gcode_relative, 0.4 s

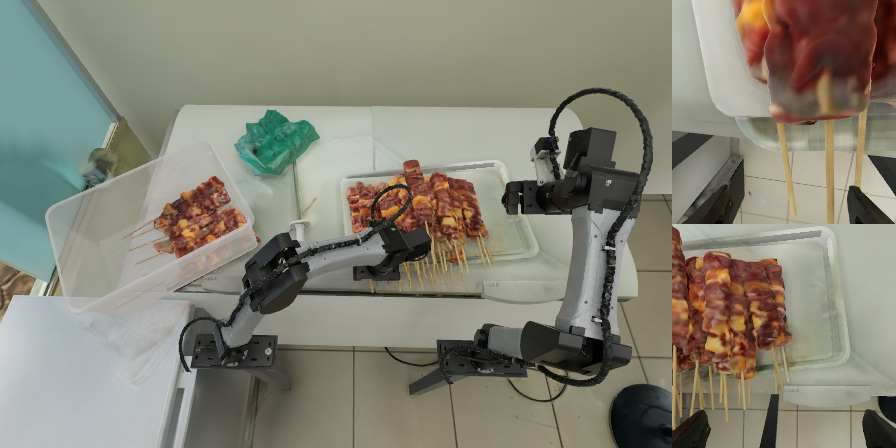R 272 -350 306, 47 -1 -88, 2 -100 2, 93. L 196 -37 62, 15 10 -98, 7 -99 -9, 71. Camera -151 34 973, 47 3 -88, 3 -100 -2

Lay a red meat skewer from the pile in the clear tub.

T2 G91 G1 X-3.1 Y39.7 Z2.7 A0.3 B0.2 C-0.3 S70.4
